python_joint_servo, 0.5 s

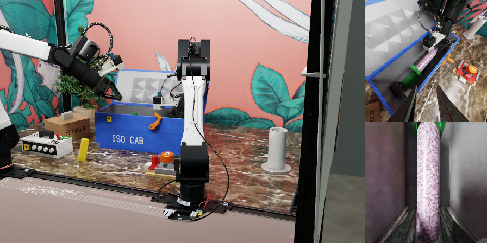R joints 19 124 106 -63 -23 -75, 400 -98 63, -5 40 -91, 100 9 -1, 38. L joints -38 73 55 -20 8 6, 301 68 193, 55 -56 -62, -71 -70 1, 38. Camera -973 -642 518, 90 34 -27, 35 -94 0
right.servo_j([0.324, 2.165, 1.847, -1.093, -0.401, -1.317])
right.gripper.move(0.038)
left.servo_j([-0.667, 1.274, 0.952, -0.344, 0.145, 0.108])
left.gripper.move(0.038)

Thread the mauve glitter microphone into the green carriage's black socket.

right.servo_j([0.338, 2.174, 1.871, -1.107, -0.400, -1.305])
right.gripper.move(0.000)
left.gripper.move(0.039)
